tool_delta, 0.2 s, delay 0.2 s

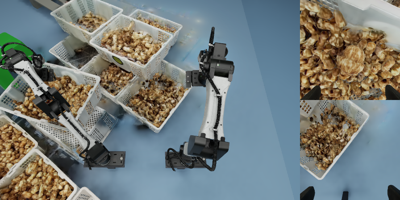R 210 629 454, -2 89 46, 100 2 1, 94. L -590 766 575, -5 94 35, 99 1 12, 88. Camera 1124, -1 87 50, 100 1 0

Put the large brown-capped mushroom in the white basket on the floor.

L490500518497496499500
